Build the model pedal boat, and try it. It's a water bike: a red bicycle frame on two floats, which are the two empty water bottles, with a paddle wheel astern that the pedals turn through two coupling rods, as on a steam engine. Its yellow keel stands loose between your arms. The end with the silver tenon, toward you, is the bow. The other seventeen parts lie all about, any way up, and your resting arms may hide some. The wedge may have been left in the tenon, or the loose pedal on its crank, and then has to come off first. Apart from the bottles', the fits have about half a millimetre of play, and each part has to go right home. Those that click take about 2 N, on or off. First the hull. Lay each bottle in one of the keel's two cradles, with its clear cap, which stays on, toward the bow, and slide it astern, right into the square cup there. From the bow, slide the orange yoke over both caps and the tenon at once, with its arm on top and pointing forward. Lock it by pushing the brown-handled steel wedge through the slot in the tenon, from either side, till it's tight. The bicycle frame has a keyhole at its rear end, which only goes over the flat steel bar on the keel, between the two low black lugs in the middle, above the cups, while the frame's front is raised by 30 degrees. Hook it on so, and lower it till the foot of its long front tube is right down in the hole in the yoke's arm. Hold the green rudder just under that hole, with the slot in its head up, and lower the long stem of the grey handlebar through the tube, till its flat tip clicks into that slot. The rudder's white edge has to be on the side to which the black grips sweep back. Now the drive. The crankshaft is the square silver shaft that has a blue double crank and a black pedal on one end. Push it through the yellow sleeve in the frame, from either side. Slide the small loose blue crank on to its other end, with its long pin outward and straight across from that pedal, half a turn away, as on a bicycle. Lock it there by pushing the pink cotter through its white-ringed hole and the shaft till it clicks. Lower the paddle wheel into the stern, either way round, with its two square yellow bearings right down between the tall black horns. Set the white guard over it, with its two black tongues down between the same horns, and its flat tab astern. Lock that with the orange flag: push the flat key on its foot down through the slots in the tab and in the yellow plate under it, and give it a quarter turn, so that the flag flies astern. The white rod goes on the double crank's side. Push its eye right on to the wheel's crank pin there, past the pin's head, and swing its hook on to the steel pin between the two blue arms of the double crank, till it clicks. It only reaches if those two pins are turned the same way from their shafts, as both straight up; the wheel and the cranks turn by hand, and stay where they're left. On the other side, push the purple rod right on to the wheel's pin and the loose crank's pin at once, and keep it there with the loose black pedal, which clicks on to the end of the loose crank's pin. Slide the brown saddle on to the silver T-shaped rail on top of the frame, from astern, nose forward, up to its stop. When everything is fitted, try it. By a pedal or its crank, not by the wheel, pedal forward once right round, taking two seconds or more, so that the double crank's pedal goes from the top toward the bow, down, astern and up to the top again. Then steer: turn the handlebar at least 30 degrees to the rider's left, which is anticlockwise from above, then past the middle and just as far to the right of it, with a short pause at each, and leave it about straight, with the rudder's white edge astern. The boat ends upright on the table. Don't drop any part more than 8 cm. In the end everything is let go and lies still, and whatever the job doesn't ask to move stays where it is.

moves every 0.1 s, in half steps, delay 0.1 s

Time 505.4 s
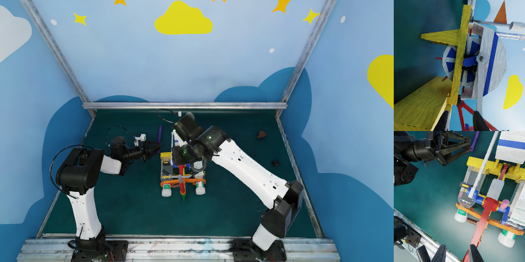C552 R482659340453585524585536539024 L456696382590512541505401516025

L505484578494476521500
L506486576493478525500
L505494574491476530500
L506490578492476539500
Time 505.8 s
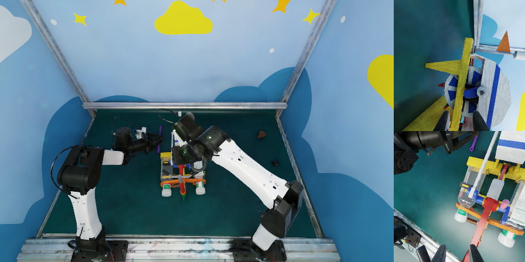C552 R482659340453585524585536539024 L458696394584524549517403518025

L509490573491478543500
L503500556486480549500
L499506542483482552500
L493506525482486554500
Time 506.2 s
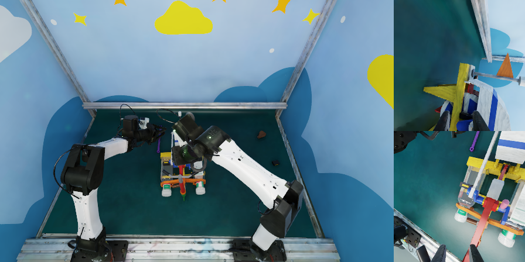C552 R482659340453585524585536539024 L461693404574541553536409519025

L490502514483488556500
L485498501484492556500
L482494491484494556500
L477492480484496556500
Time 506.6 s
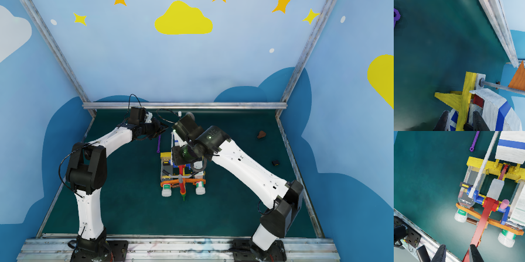C552 R482659340453585524585536539024 L462692406561561551559423523025

L474488473484498556500
L470486466486502555500
L468484460486504555500
L462482455486504555500
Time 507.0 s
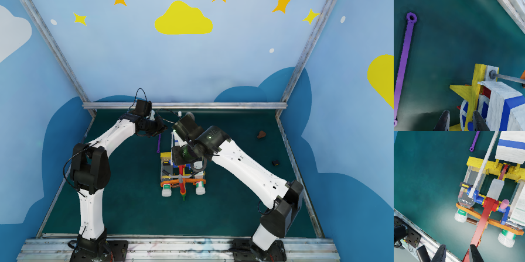C552 R482659340453585524585536539024 L461690403546577544578442522025

L459482452486506555500
L457480451488508552500
L455482452490508552500
L454488456491510551500
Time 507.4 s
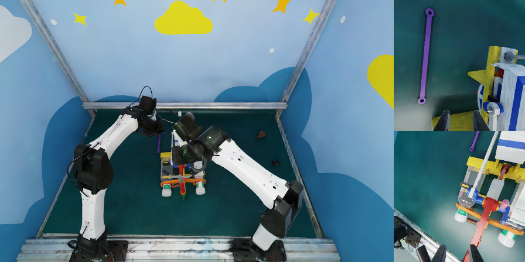C552 R482659340453585524585536539024 L458688396529589536592464516025

L456494462493510551500
L462518473496510546500
L464540480497510543500
L470558493500504532500
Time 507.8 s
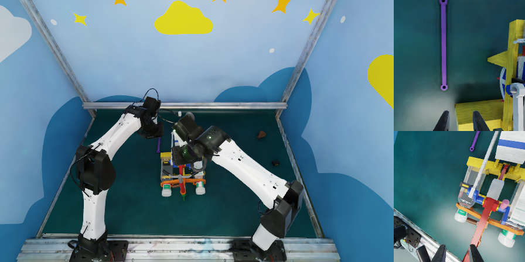C552 R482659340453585524585536539024 L454689390513595530599484505025

L473568502499498523500
L482560514503492516500
L488540523508490510500
L488526521508488506500
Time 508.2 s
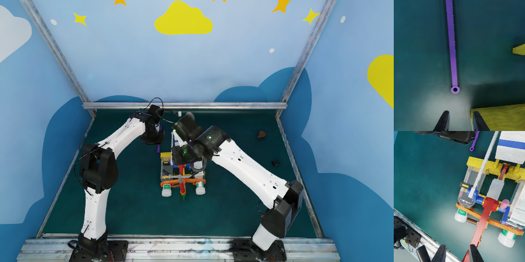C552 R482659340453585524585536539024 L451701388505597524600495499025

L489518516508486504500
L487516513506486504500
L487516511506486504500
L486514509504486505500
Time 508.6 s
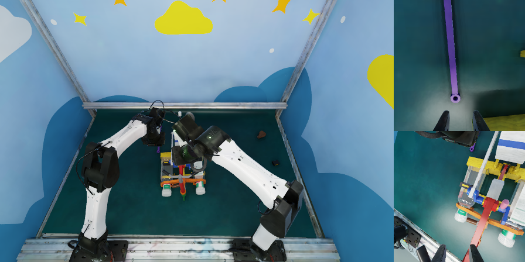C552 R482659340453585524585536539024 L452705389505597524600496498025

L487514506504486505500
L488512508504486505500
L485512507504484505500
L485508507504484505500
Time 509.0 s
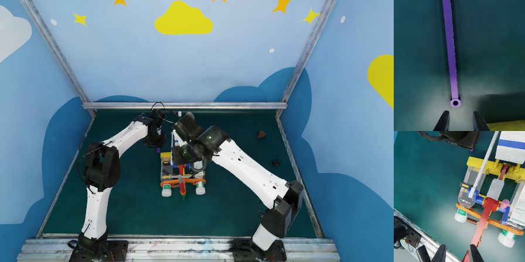C552 R482659340453585524585536539024 L452708389504597524600496498025

L485502507504486505500
L488498508506486504500
L488496508506486504500
L487496506506484504500
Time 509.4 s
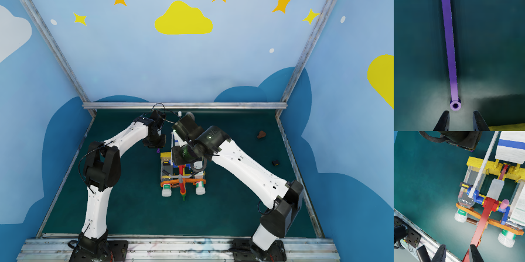C552 R482659340453585524585536539024 L452709389504597523600496498025

L487496506504484505500
L489494504503486503500
L491494505503488501500
L495494504503492501500
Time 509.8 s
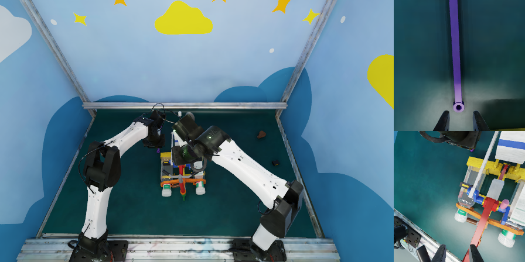C552 R482659340453585524585536539024 L450709390502597525600498501025

L498494501
L500494500
L500496500
L500496500
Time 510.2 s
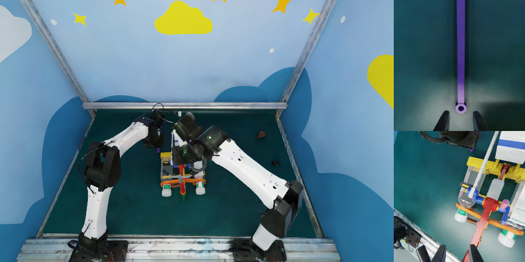C552 R482659340453585524585536539024 L450709390500597525600499505025

L503496501
L502496499
L502496499
L500496500
L500496500
L500496500
L502508506501502497500
L504518511
L504522513503502495500
L505530509
L502536506
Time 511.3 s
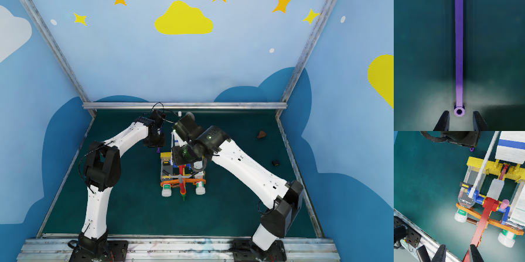C552 R482659340453585524585536539024 L450709391501596527600498505025

L501538504496502499500
L502534506
L499538504
L499536504
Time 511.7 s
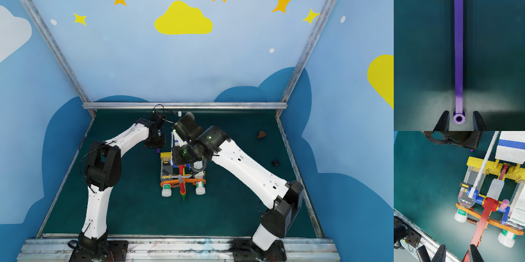C552 R482659340453585524585536539024 L450712392501596527600498505025

L497534505
L499530503
L497530499
L497528499494502500500
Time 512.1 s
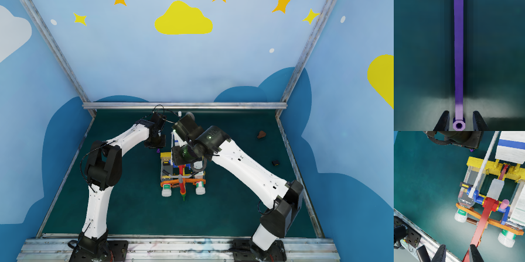C552 R482659340453585524585536539024 L450714392501596528600498505025

L499526496494502500500
L499526496494502500500
L499524498
L499520498
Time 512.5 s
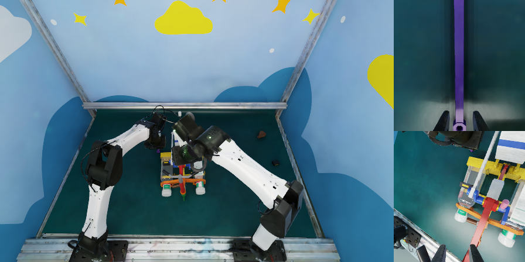C552 R482659340453585524585536539024 L450715392501596527600498504025

L500512500
hold
L503498501
L503498501
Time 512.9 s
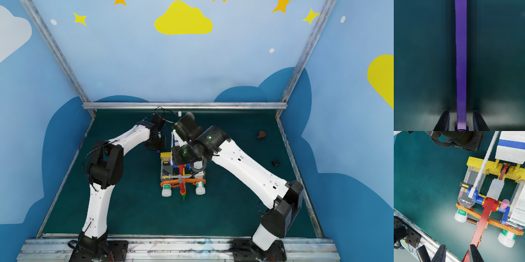C552 R482659340453585524585536539024 L450717392501597525600498504025

L503498501
L503498501
hold
L503498501
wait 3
L503498501500500500476
L501498502500500500476
L501498502501500502491
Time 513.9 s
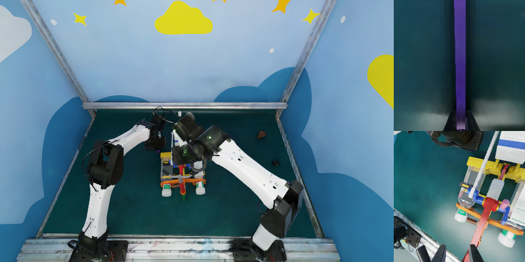C552 R482659340453585524585536539024 L450717392501597525600498504009

L501498502501500502493
L501498502501500502493
L498498501501500502493
hold
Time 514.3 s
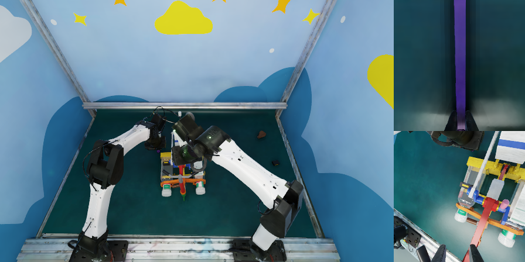C552 R482659340453585524585536539024 L450717392501597525600498504008

hold
hold
hold
hold
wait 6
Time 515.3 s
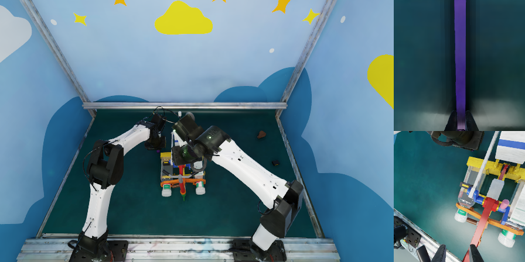C552 R482659340453585524585536539024 L450717392501597525600498504008

hold
R488496514509492510500
R478490528518484517500 L498500501
R471486541529478524500
R471476547536474528500
R473460547544472532500
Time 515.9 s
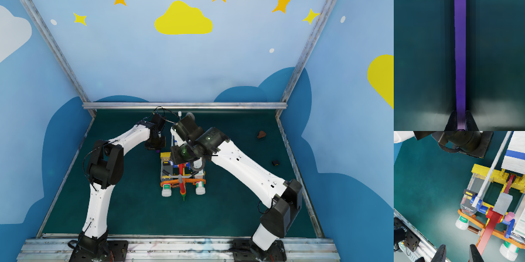C552 R479660343447581526580538546024 L450717392501597525600498504008

R473448547549472534500
R476442542554470535500 L498502494496500501493
R478438541555472533500 L496504487494500502493
R481436538556472530500 L494480481490500503493
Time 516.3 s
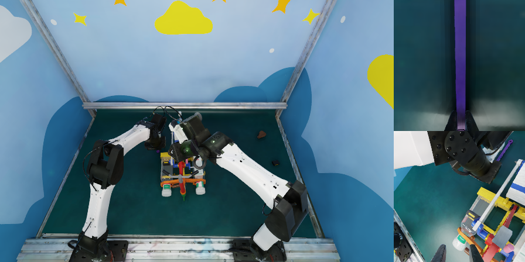C552 R477659350434568532569537562024 L449717392500597525600499504008

R484434535558472530500 L491458473489500504493
R490434528557474528500 L493430479490498503493
R497434522557476526500 L499410490496496499493
R497438516547480522500 L501414497
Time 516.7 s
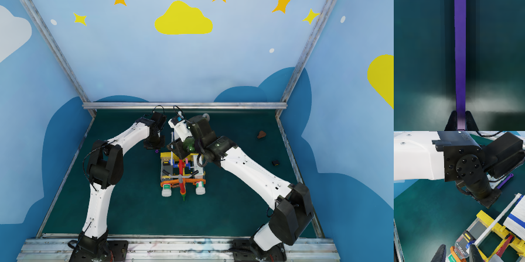C552 R475655355424553538558529576024 L449713390499598521600501504008

R499438511547482521500 L514414498506490492493
R501440508546484519500 L526418489508486487493
R506444506545486517500 L537408490511482484493
R508446506545486517500 L551390494518482479493
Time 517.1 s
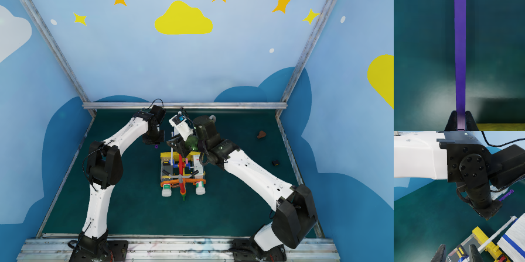C552 R475651358418541540550518585024 L450704391499598522600499507008

R512446505545488515500 L561380495521484474493
R513448502545488515500 L561382488521484474493
R510452499535490512500 L543410490514488479493
R511452496537490511500 L542412486513488477493
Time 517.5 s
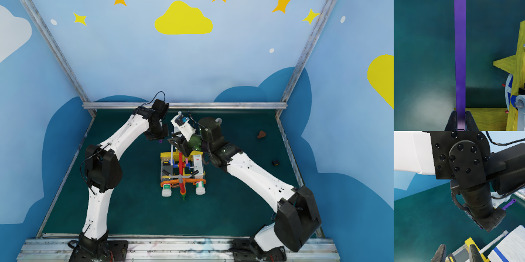C552 R476648359414530541545506589024 L457690391505595531599491512008

R513452494540490512500 L545412483513488475493
R516454493544490513500 L554398478513488470493
R515458495535492512500 L549406482515490474493
R515454493537492511500 L548402480516490472493
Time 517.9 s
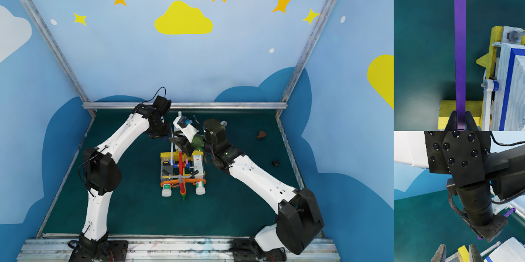C552 R477645359412522541541495591024 L463682390510593536597483517008

R516454493539494510500 L544402475513490470493
R522458489541494510500 L550396473515490468493
R518462490534494508500 L544408479512492473493
R517460488536494507500 L544404475513492470493
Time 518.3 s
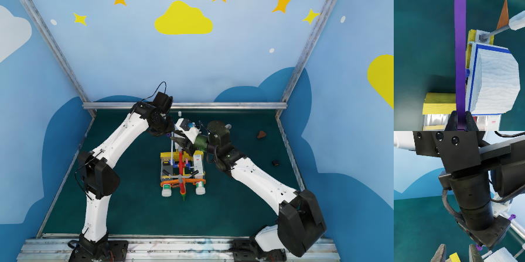C552 R479643359410514541539483591024 L469672387516589542595474519008

R519458487539494508500 L543402469513492468493
R524460484543494509500 L546396462512492467493
R521464487534496508500 L540408468512494471493
R520462485536496507500 L539404466511494469493
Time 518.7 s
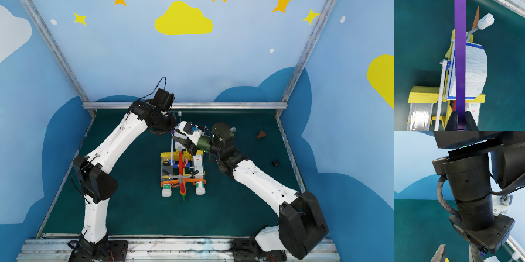C552 R480640358409506540537472588024 L474662383523586546591464521008

R521462481538496507500 L538404462510494467493
R525464479542496507500 L541396457509494463493
R522468482533498506500 L534406464508496468493
R522468482536498507500 L533402460510496465493
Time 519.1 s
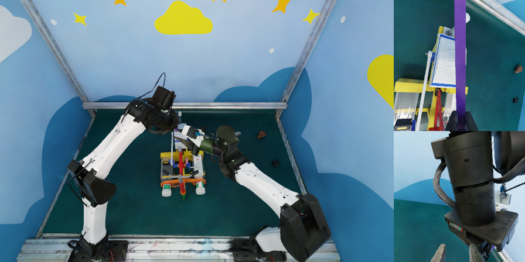C552 R482638357408499538536460584024 L479653379530581550586454523008

R525468479538498507500 L532402456507496464493
R528470476542498505500 L537396446508496461493
R523472480533500506500 L532410456508498466493
R522470478535500505500 L529406453508498466493
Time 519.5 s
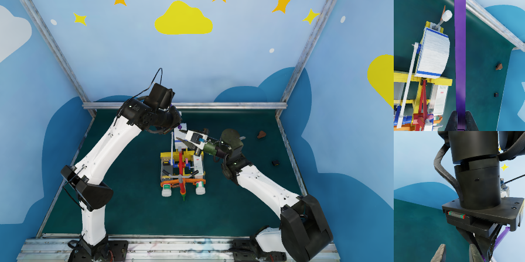C552 R485636354407492536535449579024 L483644374538576553580444524008

R524472475537500505500 L529402453507498462493
R527476474539500504500 L533394445507498458493
R525478479533500504500 L528406451507500464493
R524478477533500504500 L525402448507500462493
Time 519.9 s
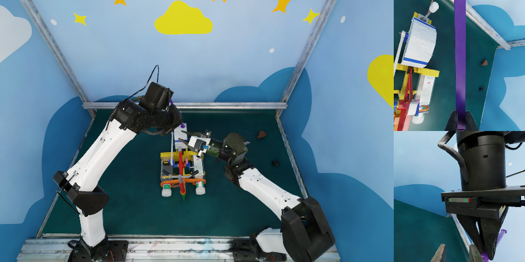C552 R487634352407486534535438571024 L487635367545571554572435525008

R524480475535502503500 L525398448505500458493
R526482470537502503500 L529394440506500454493
R524482475530502503500 L526402450506502460493
R524482475533502504500 L522398444507502458493
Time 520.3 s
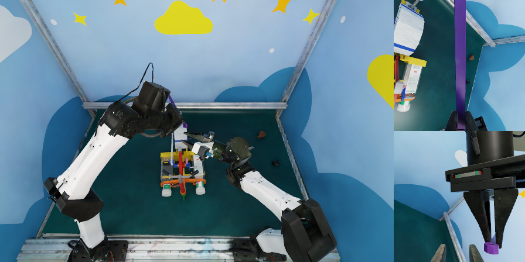C552 R489633349407481531535429562024 L489626360552565555563427525008

R525482473537502503500 L521404441504502454493
R527486468539502502500 L521402430503504453493
R523486474532502502500 L519414443503506459493
R524484469537504503500 L519430437501506458493
